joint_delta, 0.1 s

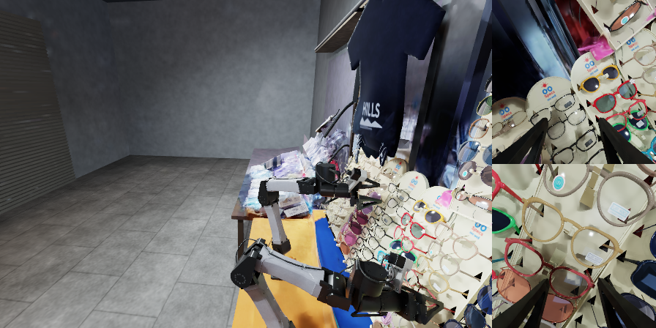R joints -14 59 49 6 -25 -29, 371 -245 333, 98 20 -8, 21 -87 44, 71. L joints -39 68 84 -10 -24 31, 335 53 502, 96 -25 9, -18 -86 -49, 73. Camera -38 -795 860, -12 95 -30, 99 12 0

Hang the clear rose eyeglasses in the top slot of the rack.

R499496504491499500504 L500500500500500500499
